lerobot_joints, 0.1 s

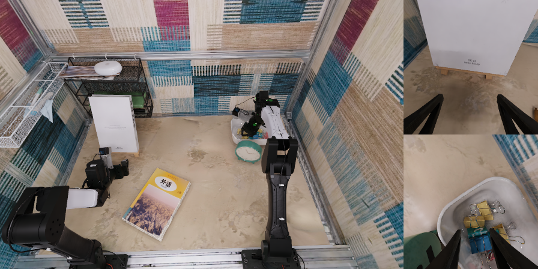R joints -4 145 139 -67 -17 -60, 555 -299 80, 28 28 -92, 83 -55 9, 48. L joints 1 90 24 39 -1 -4, 391 314 81, 88 3 -47, 6 -100 4, 89. Camera -120 -75 884, 63 0 -77, -3 -100 -2
{"right_j1.pos": -4.4, "right_j2.pos": 144.7, "right_j3.pos": 139.0, "right_j4.pos": -67.2, "right_j5.pos": -17.1, "right_j6.pos": -59.7, "right_grip.pos": 54, "left_j1.pos": 0.8, "left_j2.pos": 89.9, "left_j3.pos": 24.1, "left_j4.pos": 39.2, "left_j5.pos": -1.5, "left_j6.pos": -4.0, "left_grip.pos": 100}

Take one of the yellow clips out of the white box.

{"right_j1.pos": -4.4, "right_j2.pos": 145.2, "right_j3.pos": 141.4, "right_j4.pos": -67.7, "right_j5.pos": -19.4, "right_j6.pos": -62.1, "right_grip.pos": 52, "left_j1.pos": 0.8, "left_j2.pos": 89.9, "left_j3.pos": 24.1, "left_j4.pos": 39.2, "left_j5.pos": -1.5, "left_j6.pos": -4.0, "left_grip.pos": 100}
